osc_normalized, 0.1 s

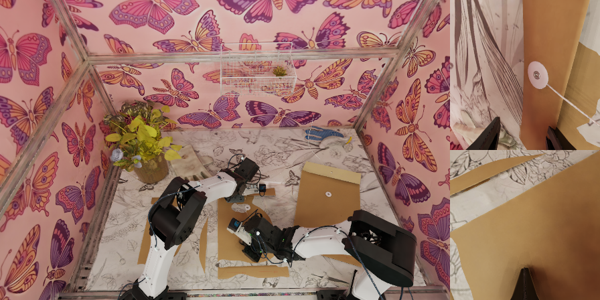R 186 20 17, 30 52 -80, 87 -50 0, 0. L 394 45 30, 46 3 -89, -89 0 -46, 49. Camera -111 69 904, 63 1 -78, -1 -100 -2

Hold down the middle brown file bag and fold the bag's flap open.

[0.000, 0.000, 0.000, -0.009, -0.001, -0.011, 1.00, 0.023, 0.000, 0.018, 0.000, 0.000, 0.000, -0.05]
